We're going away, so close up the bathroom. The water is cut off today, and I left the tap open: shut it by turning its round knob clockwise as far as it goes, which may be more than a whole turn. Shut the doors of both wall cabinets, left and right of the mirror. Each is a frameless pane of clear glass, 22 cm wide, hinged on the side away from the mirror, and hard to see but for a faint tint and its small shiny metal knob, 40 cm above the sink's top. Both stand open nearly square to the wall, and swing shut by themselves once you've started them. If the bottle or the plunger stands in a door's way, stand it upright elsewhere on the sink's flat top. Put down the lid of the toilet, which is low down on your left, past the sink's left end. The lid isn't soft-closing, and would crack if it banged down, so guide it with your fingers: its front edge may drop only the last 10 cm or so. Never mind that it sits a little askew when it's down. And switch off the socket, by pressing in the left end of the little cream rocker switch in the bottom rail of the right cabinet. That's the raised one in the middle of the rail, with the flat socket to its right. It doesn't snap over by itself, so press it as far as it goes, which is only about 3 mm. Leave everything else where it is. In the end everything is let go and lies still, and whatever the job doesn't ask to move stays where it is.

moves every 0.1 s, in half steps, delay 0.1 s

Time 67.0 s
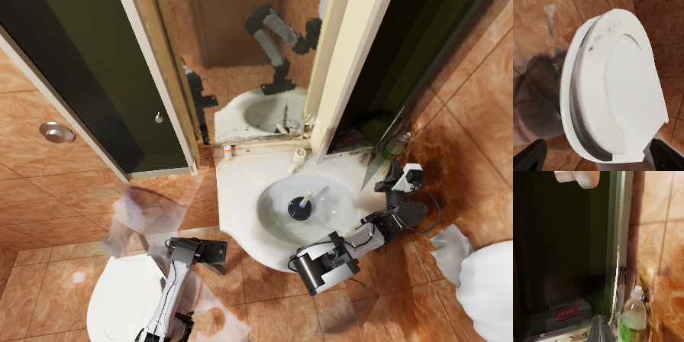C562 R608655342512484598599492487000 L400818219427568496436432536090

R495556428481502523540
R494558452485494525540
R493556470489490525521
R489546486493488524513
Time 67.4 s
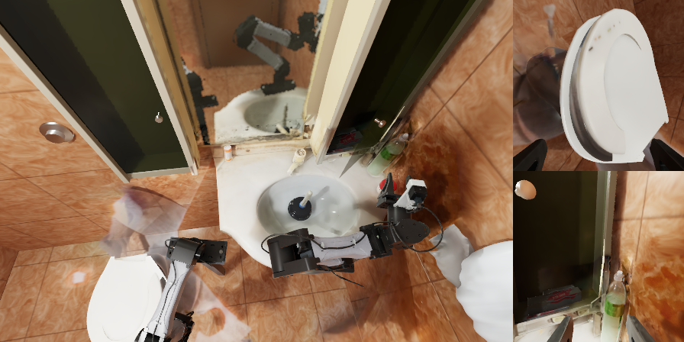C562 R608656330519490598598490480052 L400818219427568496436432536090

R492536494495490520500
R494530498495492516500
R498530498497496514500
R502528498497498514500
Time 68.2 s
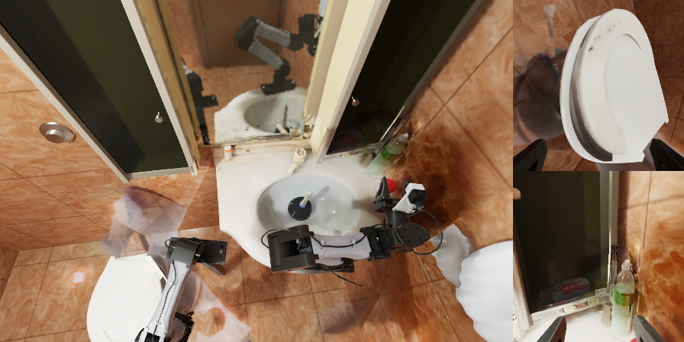C562 R606660329515493599599498484060 L400818219427568496436432536090

R502506500
hold
hold
hold
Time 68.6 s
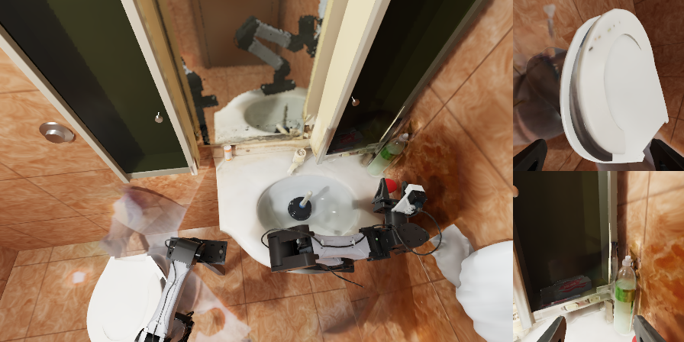C562 R606661329516494599599500484060 L400818219427568496436432536090

hold
hold
hold
hold
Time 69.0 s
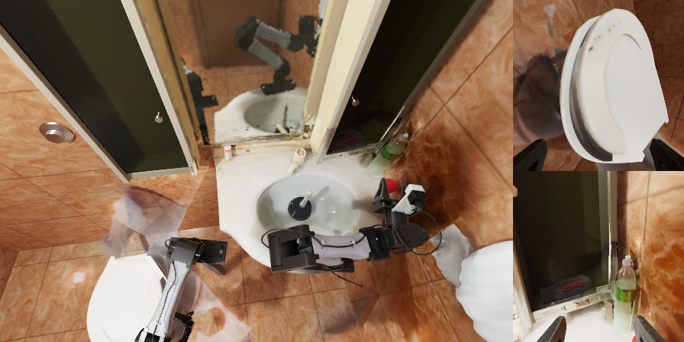C562 R607661329516494599599500484060 L400818219427568496436432536090

hold
hold
hold
hold
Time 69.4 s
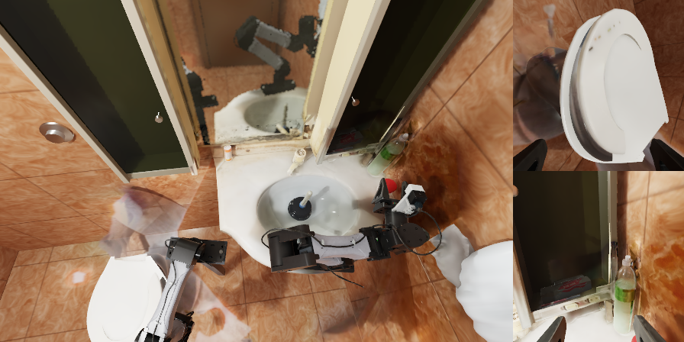C562 R607661329516494599599500484060 L400818219427568496436432536090

hold
hold
hold
hold
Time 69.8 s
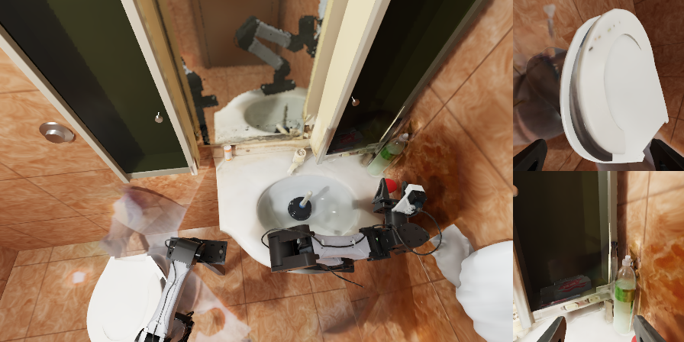C562 R607661329516494599599500484060 L400818219427568496436432536090

done
